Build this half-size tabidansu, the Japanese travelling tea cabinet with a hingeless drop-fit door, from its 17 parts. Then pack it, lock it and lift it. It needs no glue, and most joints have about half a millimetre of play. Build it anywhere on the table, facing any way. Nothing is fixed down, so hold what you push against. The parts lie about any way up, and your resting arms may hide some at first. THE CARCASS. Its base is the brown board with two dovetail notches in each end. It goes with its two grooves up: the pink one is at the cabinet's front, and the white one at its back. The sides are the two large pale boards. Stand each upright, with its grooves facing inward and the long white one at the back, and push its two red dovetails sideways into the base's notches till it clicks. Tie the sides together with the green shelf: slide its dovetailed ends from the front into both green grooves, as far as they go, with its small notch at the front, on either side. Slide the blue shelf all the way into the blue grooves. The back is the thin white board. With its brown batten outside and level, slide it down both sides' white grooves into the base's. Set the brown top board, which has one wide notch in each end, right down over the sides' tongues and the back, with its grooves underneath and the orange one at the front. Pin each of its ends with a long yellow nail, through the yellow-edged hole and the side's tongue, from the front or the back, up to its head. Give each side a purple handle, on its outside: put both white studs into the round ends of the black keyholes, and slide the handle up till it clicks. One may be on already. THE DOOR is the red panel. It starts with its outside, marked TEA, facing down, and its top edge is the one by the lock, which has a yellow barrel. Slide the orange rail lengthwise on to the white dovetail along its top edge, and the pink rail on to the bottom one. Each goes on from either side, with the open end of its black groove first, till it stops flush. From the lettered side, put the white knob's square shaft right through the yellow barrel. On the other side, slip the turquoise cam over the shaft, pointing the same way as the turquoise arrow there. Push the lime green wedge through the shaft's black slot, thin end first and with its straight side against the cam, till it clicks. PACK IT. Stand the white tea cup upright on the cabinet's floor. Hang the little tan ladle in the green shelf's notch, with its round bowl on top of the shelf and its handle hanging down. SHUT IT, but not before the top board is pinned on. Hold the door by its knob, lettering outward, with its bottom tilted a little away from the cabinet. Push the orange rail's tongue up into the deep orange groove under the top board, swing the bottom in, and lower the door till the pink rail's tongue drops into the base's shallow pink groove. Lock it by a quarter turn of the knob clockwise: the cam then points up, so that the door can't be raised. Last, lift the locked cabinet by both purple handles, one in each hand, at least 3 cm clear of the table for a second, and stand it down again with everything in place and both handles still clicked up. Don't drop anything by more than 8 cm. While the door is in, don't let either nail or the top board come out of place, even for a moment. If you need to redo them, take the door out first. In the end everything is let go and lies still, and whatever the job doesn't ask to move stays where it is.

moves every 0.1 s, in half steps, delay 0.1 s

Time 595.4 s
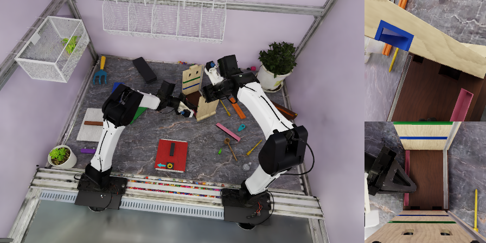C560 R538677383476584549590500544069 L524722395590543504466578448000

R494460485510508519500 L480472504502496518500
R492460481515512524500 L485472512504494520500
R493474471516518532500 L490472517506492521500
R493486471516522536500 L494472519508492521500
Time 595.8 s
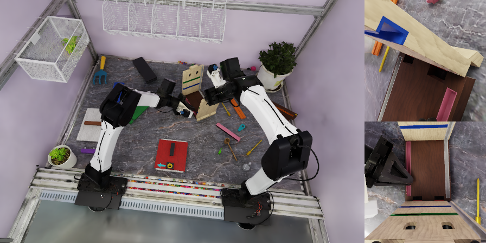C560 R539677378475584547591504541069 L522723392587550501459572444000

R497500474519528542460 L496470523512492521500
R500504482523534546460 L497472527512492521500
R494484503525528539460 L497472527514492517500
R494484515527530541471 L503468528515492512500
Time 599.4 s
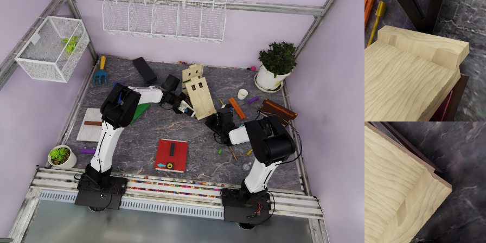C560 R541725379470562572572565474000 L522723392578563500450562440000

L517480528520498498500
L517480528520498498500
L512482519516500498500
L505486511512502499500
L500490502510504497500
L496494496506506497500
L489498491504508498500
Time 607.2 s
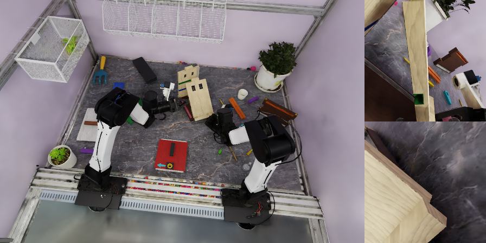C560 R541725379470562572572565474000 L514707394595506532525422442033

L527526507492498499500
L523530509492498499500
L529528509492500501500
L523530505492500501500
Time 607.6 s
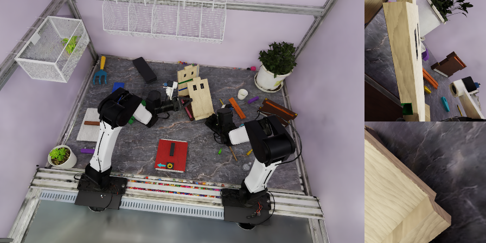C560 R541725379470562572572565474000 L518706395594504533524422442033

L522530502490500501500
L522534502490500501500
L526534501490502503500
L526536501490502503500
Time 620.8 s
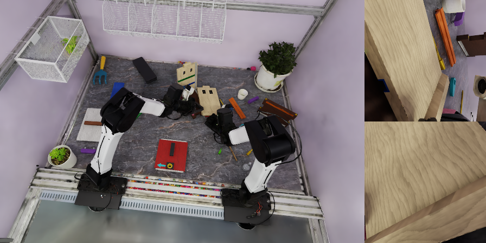C560 R541725379470562572572565474000 L533716388589544516546413482000

R501498474498498500500 L486476500
R502496468 L484472500
R503490472 L480474500
R505486473500502502500 L478480498
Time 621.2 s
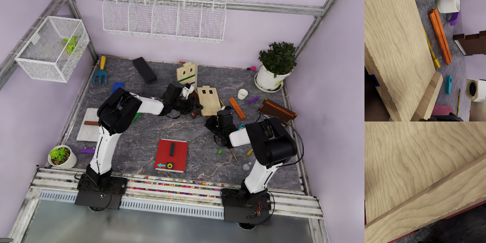C560 R540725376469563571572565474000 L532712387588544516547414480000

R504484483501510508500 L475484497
R506480495504516516500 L475486495
R503476506505524524500 L475484495
R503472510507530529500 L475484493
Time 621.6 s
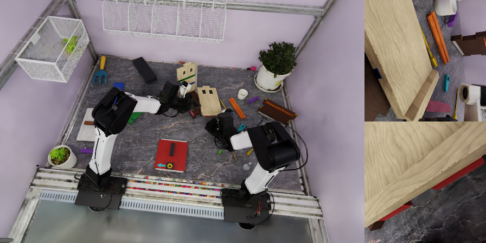C560 R540725372468564570569566471000 L528709387588545517547414481000

R504466514510536535500 L475482493
R504460518512540539500 L475482493
R505454524513542541500 L475482495
R507448529517546542500 L475484493
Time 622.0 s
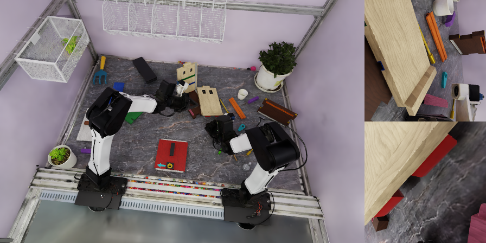C560 R539726370469562572556574461000 L525706387588545517547414481000

R508442535519548544500 L475484493
R510436539523550546500 L475486491
R511430543525550547500 L483490494
R513428545527552547500 L491496495
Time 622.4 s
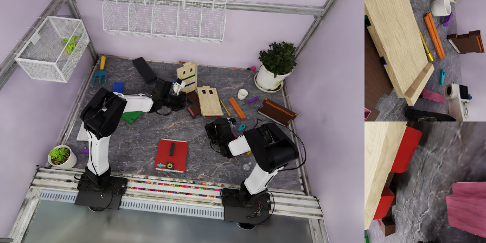C560 R539725370473559576536580451000 L521703386588545517547414481000

R513428543527550547500 L496500496
R513428541527548545500 L498502496
R514430539527544541500 L498502496
R514432537526542537500
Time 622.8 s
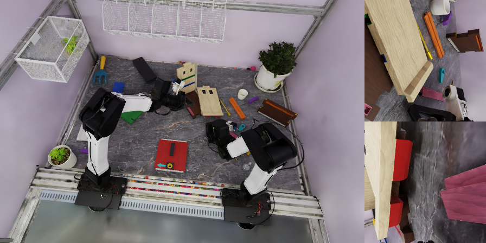C560 R539723371478553582513585448000 L520702386588545516547414481000

R514438535525534529500
R512442533523526522500
R512446531522518516500
R509448529523514511500
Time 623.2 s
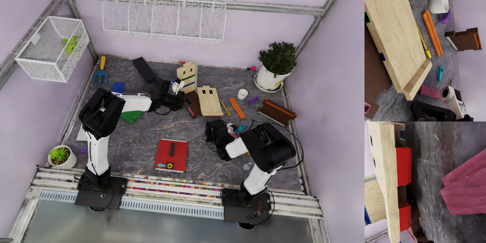C560 R540721372483551584499586449000 L520702385589544515546413481000

R507448529523512511500
R507448529523512509500
R507452527521510510500
R504458522517508508500
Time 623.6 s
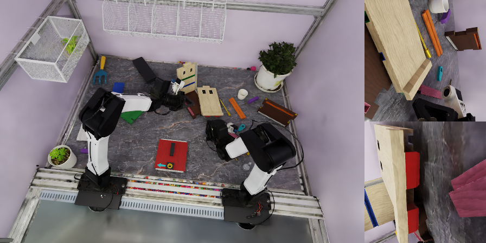C560 R540719373485548587496587451000 L520702385589544515546413481000

R502466518515504506500
R499474512511502505500
R497482508506500503500
R496490504
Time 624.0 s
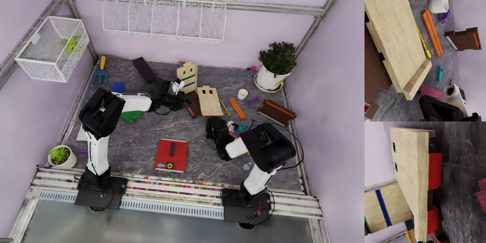C560 R540716375486542590493590457000 L520702385589544515546413481000

R498494502
hold
hold
hold
hold
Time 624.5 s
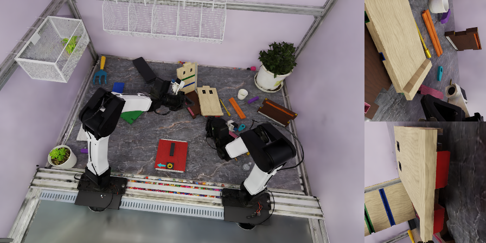C560 R540714376485541590492590458000 L520702385589544515546413481000

hold
R498504498
R498506498
R498504498
R500506498
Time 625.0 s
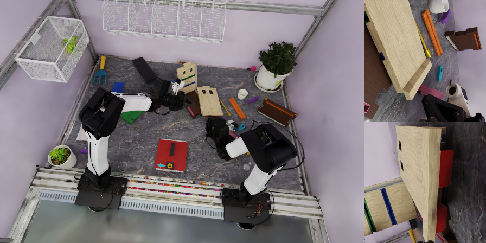C560 R540714376485540590492591458000 L520702385589544515546413481000

R500504498
hold
R500502500500500498538
R500502500500500500538
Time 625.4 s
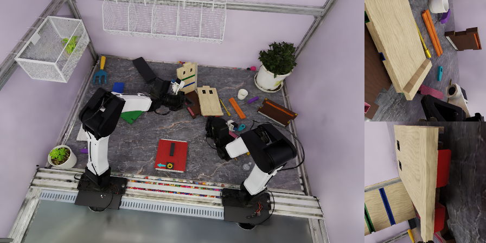C560 R540714375485541590492590458007 L520702385589544515546413481000

R500502500500500500525
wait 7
R501504506
R501508510
R502514516
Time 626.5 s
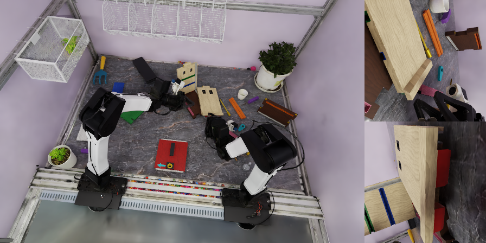C560 R540715376485541590492590457038 L520702385589544515546413481000

R502514518
R500512518
R498510518
R496508521
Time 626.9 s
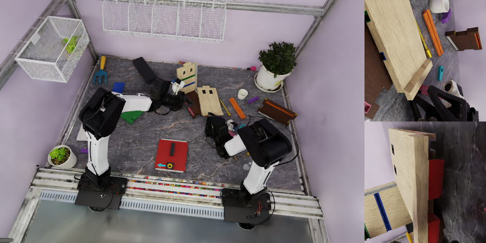C560 R540717378485542590492590457038 L520702385589544515546413481000

R496508521
R496506521
R498506520
R498506514
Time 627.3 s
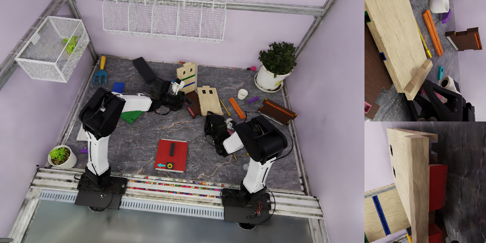C560 R540718381485541590491590457038 L520702385588544515546413481000

R500508514
R498508514
R500508514
R499506508
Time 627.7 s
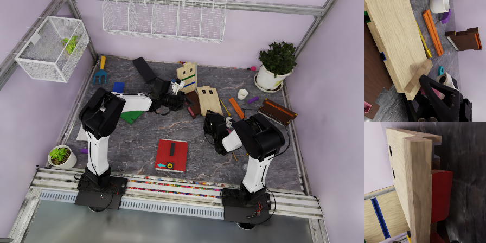C560 R539719383485541590491590457038 L520702385588544515546413481000

R500504504
R500504502
R500504502
R500504502
hold
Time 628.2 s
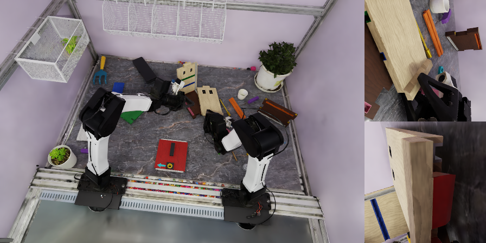C560 R539720384485541590492590457038 L520702385588544515546413481000

hold
hold
hold
hold
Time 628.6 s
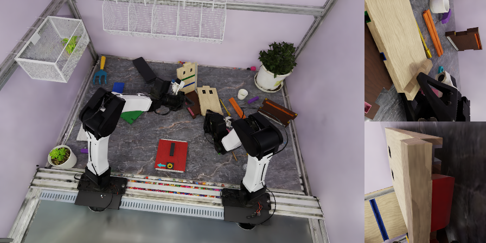C560 R539720384485541590492590458038 L520702385588544515546413481000

hold
R500500500500502500494
R500500500500500500494
R500500500500500500488
R500500500500502500488
R500500500500502500488
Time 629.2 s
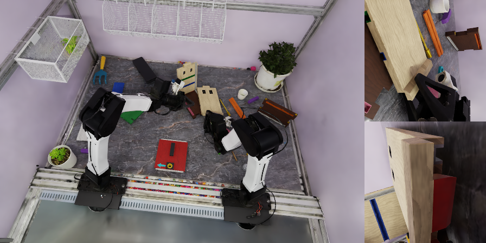C560 R539720384485541590492590458026 L520702385588544515546413481000

R500500500500502500488
R502500500500502500494
R502500500500502500494
R502500500500502500494
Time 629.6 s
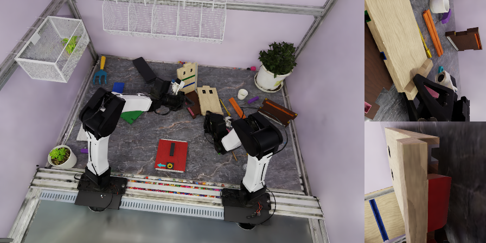C560 R539720384485541590492590457024 L520702385588544515546413481000

R502500500500502500504
hold
hold
hold
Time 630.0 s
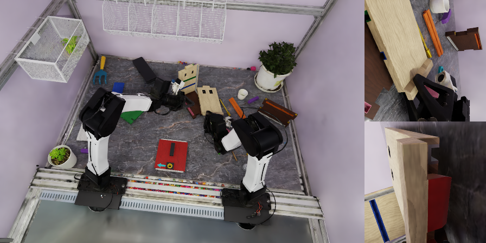C560 R539720384485541590492590457024 L520702385588544515546413481000

hold
R502494498508502501490
R502490498516504502490
R502482496527504503490
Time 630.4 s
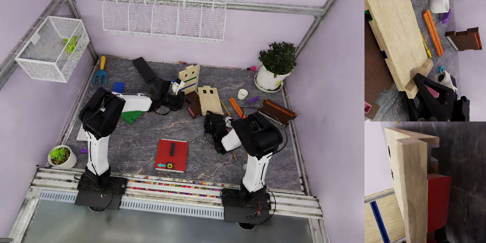C560 R540720384487540590492591458024 L520702385588544515546413481000

R497472492537504504490
R495462489543502505490
R493450489547502505490
R491442489539500504490
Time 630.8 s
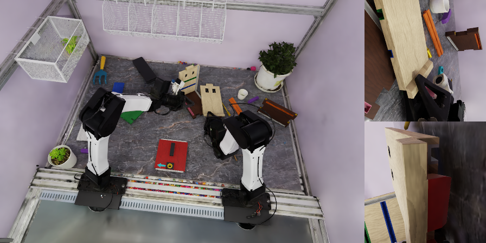C560 R541720383490528595489595471024 L520702385588544515546413481000

R489452491526498501490
R489460493518496500490
R490464497514496500490
R492470497512496501490
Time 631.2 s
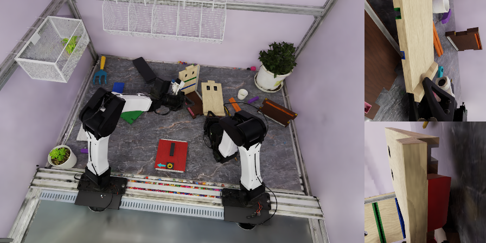C560 R541717383492520598489597479024 L520702385588544515546413481000

R489472495512494501490
R489472495512494501490
R490474497510494501490
R490474499510496503490
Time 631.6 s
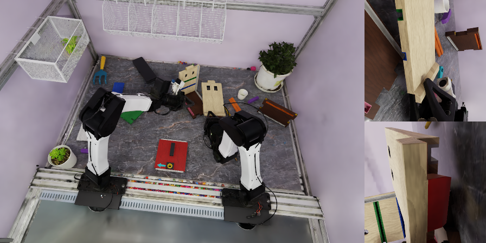C560 R541717382492519598490597480024 L520702385588544515546413481000

R490472501511496505490
R492472503511496505490
R494472503511498507490
R496472504511498507490
